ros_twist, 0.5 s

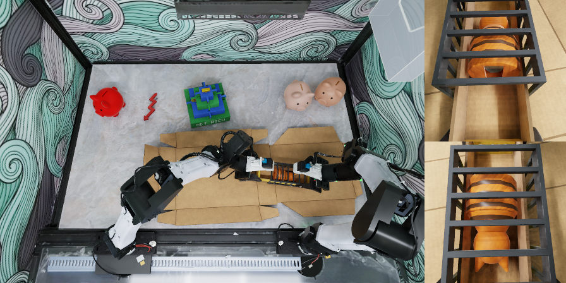R 223 -303 47, 9 61 -79, 99 -15 0, 69. L 241 -158 30, -11 -75 -65, -99 13 2, 55. Camera 39 10 893, 35 0 -94, 0 -100 0

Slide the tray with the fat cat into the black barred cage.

right_twist: {linear: {x: 0.000, y: 0.000, z: 0.000}, angular: {x: 0.00, y: 0.00, z: 0.00}}
right_gripper: {position: 0.028}
left_twist: {linear: {x: -0.003, y: -0.024, z: 0.000}, angular: {x: 0.00, y: 0.00, z: 0.00}}
left_gripper: {position: 0.048}
